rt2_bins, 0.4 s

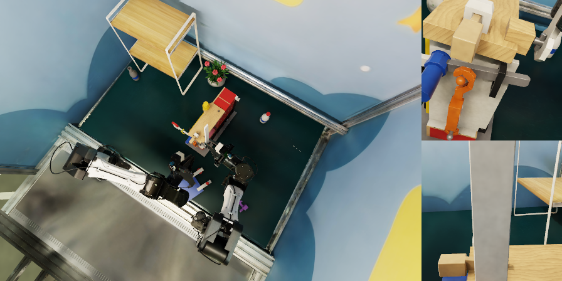R 312 -95 228, 13 99 1, 99 -13 1, 16. L 225 -57 168, 95 -3 -30, 6 -96 28, 14. Camera 183 -180 1007, 18 11 -98, 53 -84 1

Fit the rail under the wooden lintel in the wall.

0 128 131 128 129 128 129 255 128 128 128 128 128 128 217
